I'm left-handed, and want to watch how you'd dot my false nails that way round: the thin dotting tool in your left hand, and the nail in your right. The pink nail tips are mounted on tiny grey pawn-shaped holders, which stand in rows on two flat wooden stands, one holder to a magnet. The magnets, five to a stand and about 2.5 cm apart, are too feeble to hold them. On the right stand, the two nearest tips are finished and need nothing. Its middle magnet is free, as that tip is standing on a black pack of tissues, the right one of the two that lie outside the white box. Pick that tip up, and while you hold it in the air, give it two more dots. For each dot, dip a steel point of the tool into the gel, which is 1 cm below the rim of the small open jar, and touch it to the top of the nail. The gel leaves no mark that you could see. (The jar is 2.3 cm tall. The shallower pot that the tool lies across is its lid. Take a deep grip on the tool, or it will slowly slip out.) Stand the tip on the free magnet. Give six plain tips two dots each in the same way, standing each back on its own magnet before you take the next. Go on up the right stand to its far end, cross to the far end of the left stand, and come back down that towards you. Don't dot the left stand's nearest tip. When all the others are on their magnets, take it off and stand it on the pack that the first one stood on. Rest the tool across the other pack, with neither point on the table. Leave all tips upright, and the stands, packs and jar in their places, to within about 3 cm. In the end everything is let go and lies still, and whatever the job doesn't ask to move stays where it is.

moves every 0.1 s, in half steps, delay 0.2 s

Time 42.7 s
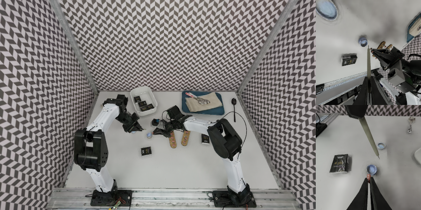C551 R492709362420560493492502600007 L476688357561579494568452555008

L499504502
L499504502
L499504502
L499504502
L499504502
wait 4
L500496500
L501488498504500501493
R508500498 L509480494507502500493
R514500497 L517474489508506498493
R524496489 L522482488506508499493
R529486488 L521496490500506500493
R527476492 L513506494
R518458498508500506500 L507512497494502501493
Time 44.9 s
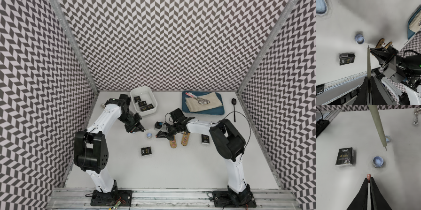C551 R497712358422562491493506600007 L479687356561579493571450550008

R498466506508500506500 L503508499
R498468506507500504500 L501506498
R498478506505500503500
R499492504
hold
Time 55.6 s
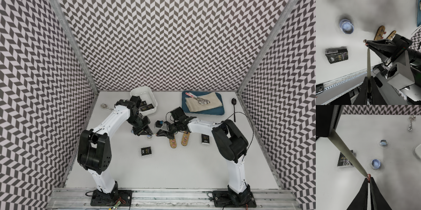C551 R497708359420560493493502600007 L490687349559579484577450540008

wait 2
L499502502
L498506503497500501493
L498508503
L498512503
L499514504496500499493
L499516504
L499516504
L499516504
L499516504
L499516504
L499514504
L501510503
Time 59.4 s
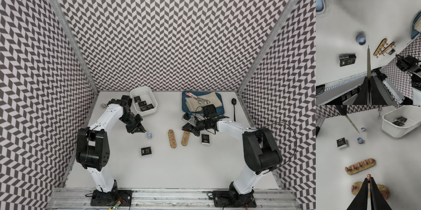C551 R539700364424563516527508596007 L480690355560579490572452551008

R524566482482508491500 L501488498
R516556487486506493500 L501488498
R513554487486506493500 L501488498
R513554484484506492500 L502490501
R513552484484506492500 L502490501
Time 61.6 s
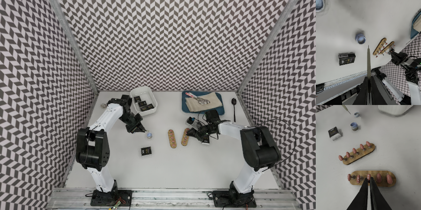C551 R544712361428569513534518592007 L480689355560579490571452551008

R501514503498498499500
R499512504498498499500
R498506506
R498504506
R497500508
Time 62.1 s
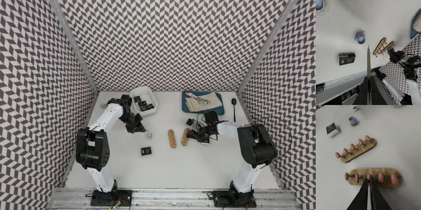C551 R544716360429570510534522591007 L480689355560579490571452551008

R497498508504498501500
R497498508
R498498506
R498498506
R498498506
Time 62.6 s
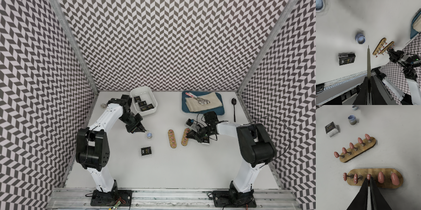C551 R544717361429570510534522592007 L480689355560579490571452551008

R498496506
R498496506
R498498506
R499498504
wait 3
R500498500500500500514
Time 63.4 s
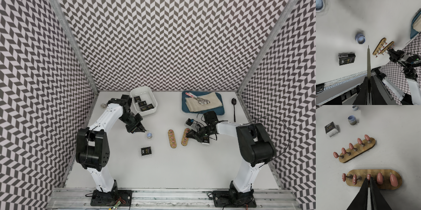C551 R544717361429570510533521592007 L480689355560579490571452551008

R500498500500500500507
hold
hold
hold
hold
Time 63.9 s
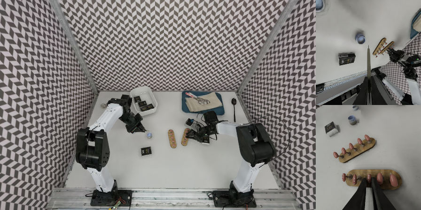C551 R544716361429570510533520592014 L480689355560579490571452551008

hold
R500490500
R499480502503500499500
R499466502506500502500
R499454502511500502500
R499442502515500503500
R499434502517500504500
R501444498512500503500
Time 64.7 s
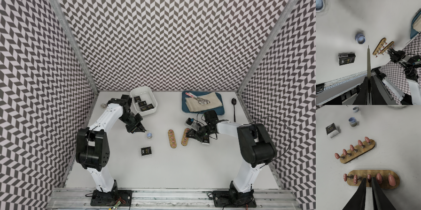C551 R544713362429569512533518593014 L480689355560579490571452551008

R501458496508500503500
R502470501510502499500
R503472509513502494500
R506476521521504490507
R506480528528504487507
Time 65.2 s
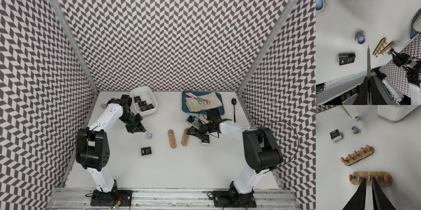C551 R544707363429568516533513593014 L480689355560579490571452551008

R503490528527504489506
R502500526524502492500
R498506513518500495500
R496512502511500498500
R495510497508498498500
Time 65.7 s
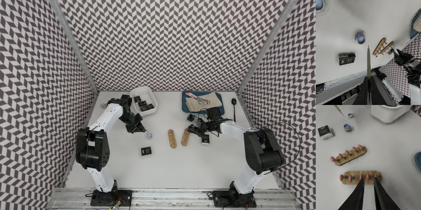C551 R546706368433570526537500593022 L480689355560579490571452551008

R494508494
R492506494
R493506493
R494506491
R492508490
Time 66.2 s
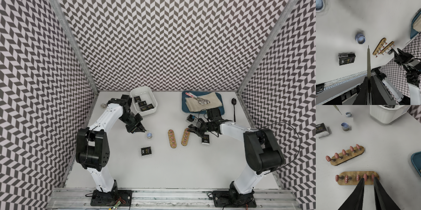C551 R546707369434569528537497593022 L480689355560579490571452551008

R494506491
R495500497
hold
hold
hold
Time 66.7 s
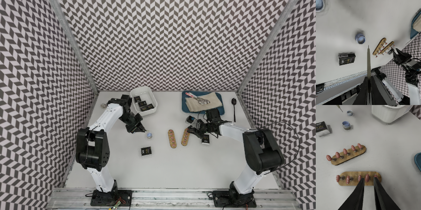C551 R546708368434570528536497593022 L480689355560579490571452551008

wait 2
R497502498497500501495
R495508497497500501495
R495516497496500499500
R498524496494502498500
R499530497491502499500
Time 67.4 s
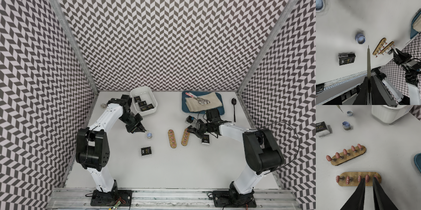C551 R545708368434569528535496593018 L480689355560579490571452551008

R501536496489502498500
R501536496489502498500
R501532496491502499500
R499526497491502499500
R501526496491502499500
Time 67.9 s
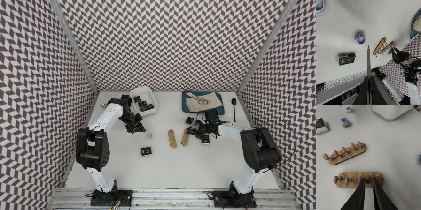C551 R545712367434571526535498594018 L480689355560579490571452551008

R499522497493502500500
R499518497493502500500
R499516497493502500500
R499516497493502500500
R499514497493502500500
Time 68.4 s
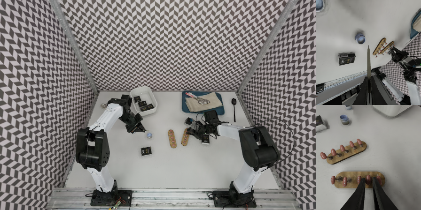C551 R545713367435571525535499594018 L480689355560579490571452551008

R499514497494502501500
R499510497
R500504500
hold
hold
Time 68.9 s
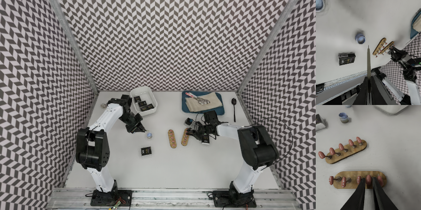C551 R545715367435572525536501593018 L480689355560579490571452551008

hold
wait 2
R499500497500500500495
R501500498500500500495
R501500498500500500494
R500498500500500500495
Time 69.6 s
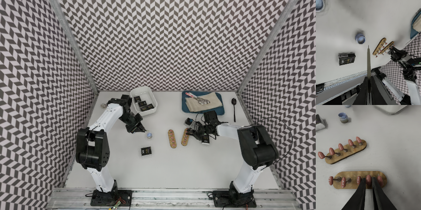C551 R545715367435572524536501593014 L480689355560579490571452551008

R500498500500500500495
R500498500500500500495
R500498500500500500495
R500498500500500500495
R500490500502500501507
